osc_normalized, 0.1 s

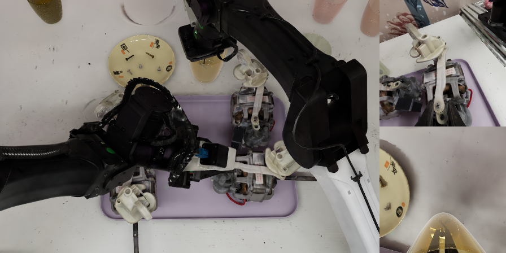R 507 -31 62, 31 10 -95, 33 -95 1, 5. L 230 -65 104, -2 -90 -43, -95 15 -28, 16. Camera -2 1 728, 44 -1 -90, -1 -100 0

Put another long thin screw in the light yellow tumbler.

[0.000, 0.000, 0.000, 0.000, 0.000, 0.000, 0.98, 0.005, 0.029, 0.043, 0.027, 0.050, 0.031, 0.67]
